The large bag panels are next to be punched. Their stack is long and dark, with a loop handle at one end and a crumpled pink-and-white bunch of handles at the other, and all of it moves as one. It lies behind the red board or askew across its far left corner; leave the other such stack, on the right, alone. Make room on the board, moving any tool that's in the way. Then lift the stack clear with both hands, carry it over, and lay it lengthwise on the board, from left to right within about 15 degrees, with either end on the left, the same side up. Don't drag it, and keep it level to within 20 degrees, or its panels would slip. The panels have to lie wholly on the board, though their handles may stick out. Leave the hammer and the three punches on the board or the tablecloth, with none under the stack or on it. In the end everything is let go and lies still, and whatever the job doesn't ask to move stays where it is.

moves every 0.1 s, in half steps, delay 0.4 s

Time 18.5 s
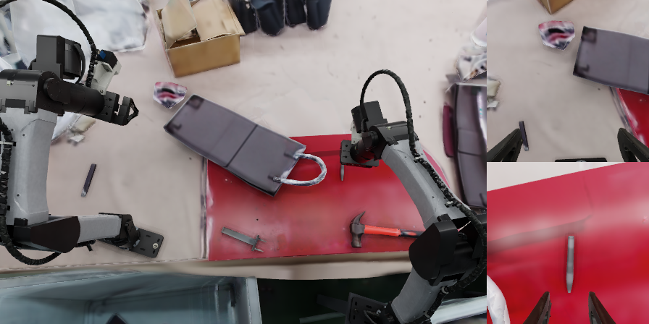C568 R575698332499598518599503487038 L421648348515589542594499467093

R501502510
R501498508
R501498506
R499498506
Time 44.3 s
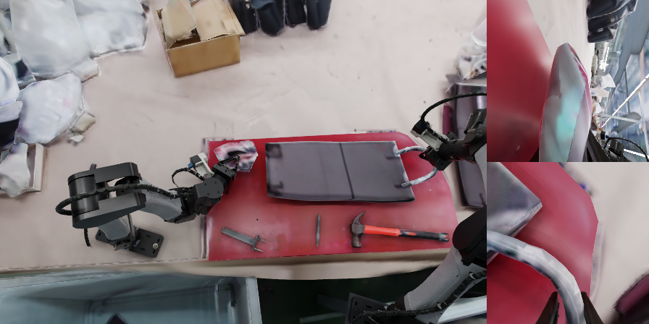C568 R639707341493594533574483565023 L493701336551529581518404523030

R478520517506492513490 L460528506504484512490
R480518513504494514490 L463526509502484512490
R481516507502496512490 L463526511500484512490
R482516503499496510490 L465526511498484512490
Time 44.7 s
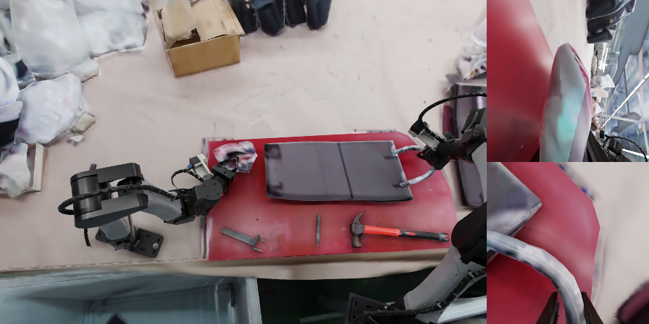C568 R639709343492594534573483566023 L492701335550528582517404522030

R486512500499498508490 L465528511498486512490
R488510498499498506490 L466528513496486513490
R488510498497498507490 L467528513496486513490
R489508495497498505490 L467528513496486513490
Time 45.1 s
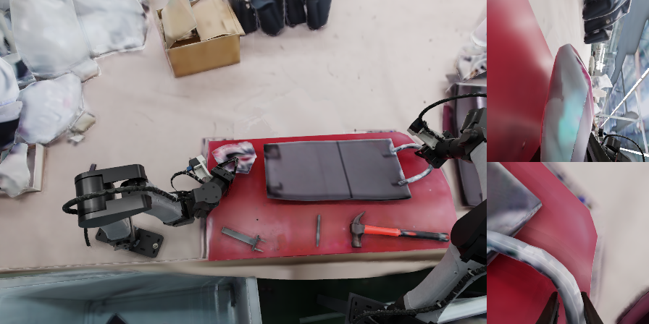C568 R638710345489592536573482567023 L492701334550526583517403520030

R489508495 L467528513496486513490
R489508494 L467530511495486511490
R491508493 L467530513495486511490
R493504495497498505528 L475524510495486511527
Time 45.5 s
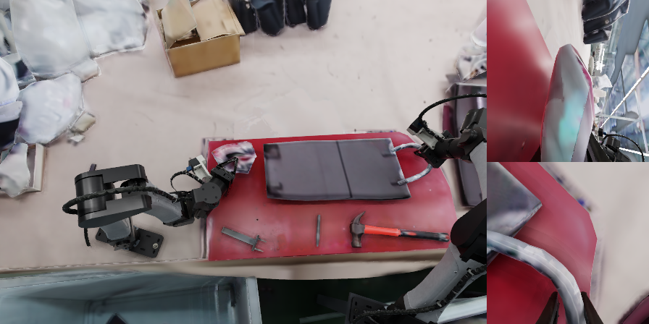C568 R638710346488592537572483567023 L492701334550525583517403519030

R495502495497498505528 L481520507496486513527
R499500496496502503522 L485520506496488515519
R529490494495518491500 L497520496496498515500
R547490491492526487500 L503514495496502513500
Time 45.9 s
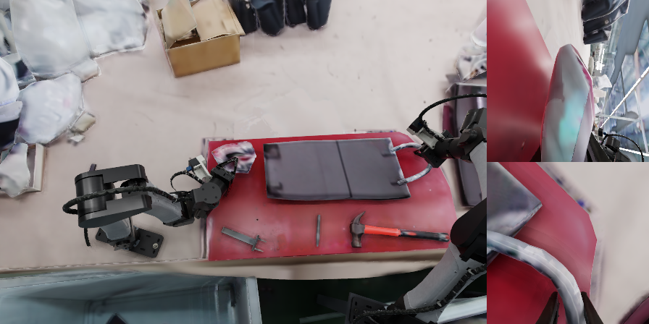C568 R637710346487592537572483567025 L491701335549525583516403519033

R549490491492528487500 L505514493498504512500
R549474491492530487500 L499510480498504514500
R549460491492530487500 L493504467498506514500
R549440491492530487500 L485498450498506512500
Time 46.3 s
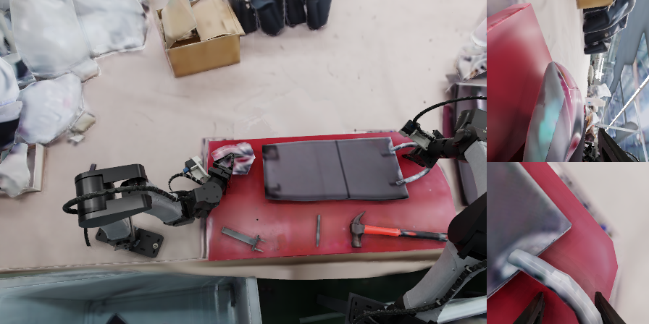C568 R630711347475590537564486576050 L488702336543526587514403522055

R549426491492530487500 L478494434497508510500
R549416487494530487500 L473498427495508511500
R548416481492530487500 L473502427496508513500
R546412467492530487500 L478496443496508515500
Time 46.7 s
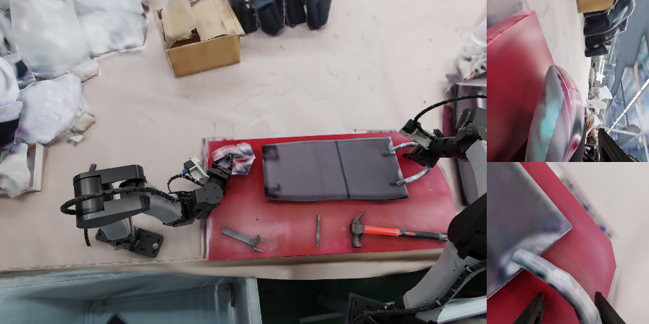C568 R630709347475590536563487576050 L487701335541526588515404522056

R545398461492530487500 L480488456496506515500
R546392455494530485500 L484464472496506517500
R546382455498528484500 L488456475494508525500
R547392459498528484500 L497456476494512529500
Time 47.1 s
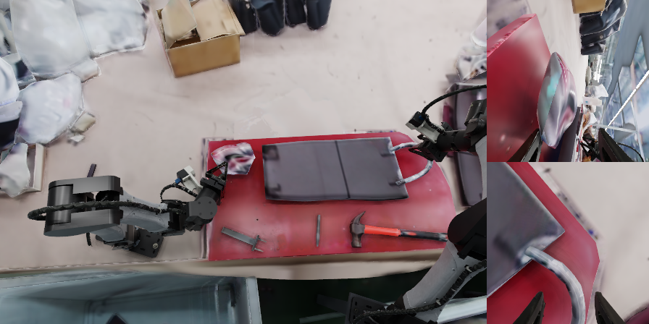C568 R630700347475590536563487576050 L484696326542524588513403521056

R547404461500528484500 L499466476493514533500
R550428467499528482500 L497498476494516539500
R548446471497528482500 L499516476492516540500
R549454477499528482500 L501532478493516537500
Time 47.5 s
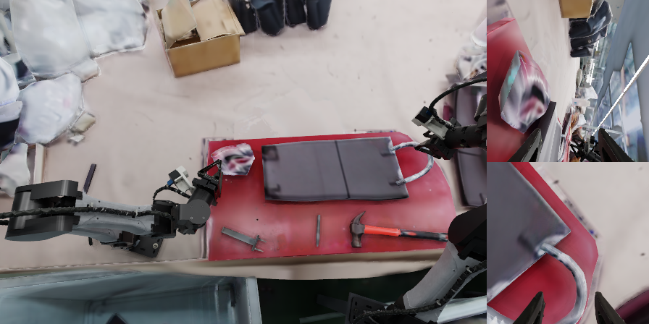C568 R629691344474590534564490577050 L481682324540519589503402520056

R552454482499528482500 L505536477493516533500
R552454484501528482500 L505538479494516529500
R553454486501528480500 L507532479494516525500
R551462487501526482500 L509530478493516521500
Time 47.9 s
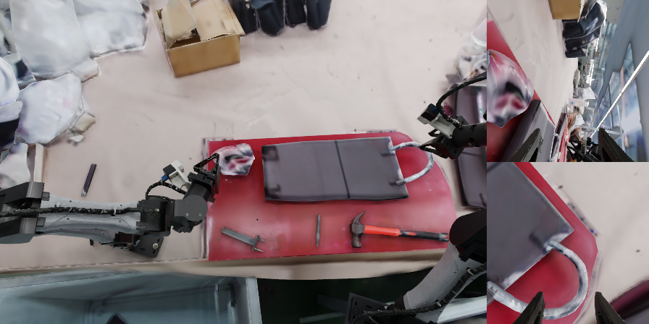C568 R629686342473590533564491576050 L481673324540521590506402520056

R541470490500522484500 L509528480495516521500
R529486494498518486500 L510526482495514519500
R520502499497512490500 L506522487494512517500
R512512498495506495500 L505518491496508515500
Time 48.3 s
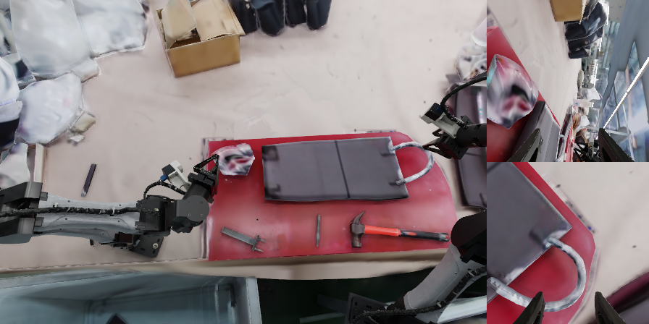C568 R631683341476591535566490574050 L480674323539523589510403520056

R508512499 L501514494497504510500
R502512500 L500508498499502506500
R500510502 L498506500
R498510502
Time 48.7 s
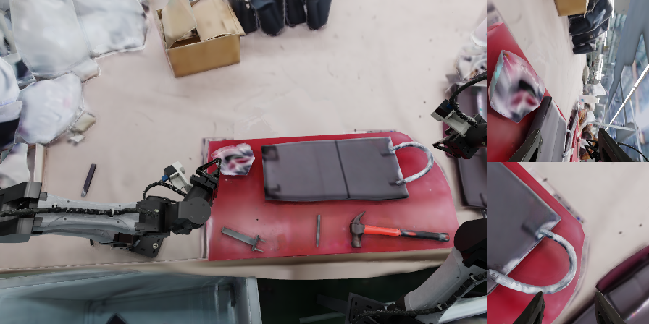C568 R635678339483592537571485569050 L481676321542527587516404522056

R498510500
R498510500
R498510500
R496510501
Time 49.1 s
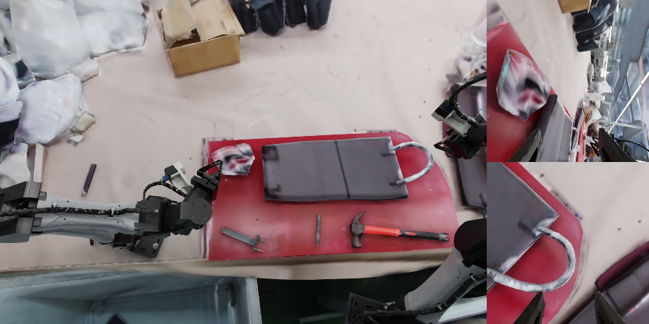C568 R636679339485592536572485568050 L481678321543529586520405523056

R498508500
R498508500
R498506500
R498506500
R498506500
R498506500
R498506500
R498504502
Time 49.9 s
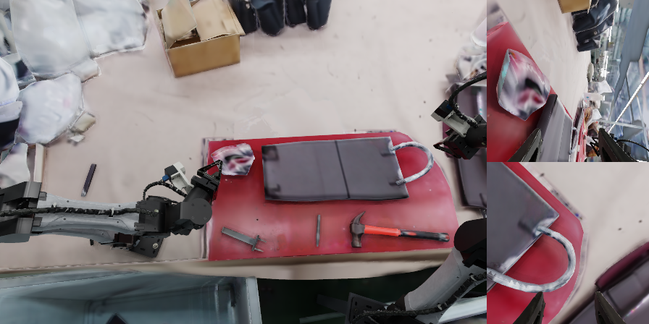C568 R636679339485592536572485568050 L481678321543529586520405522056

hold
hold
hold
R500494500
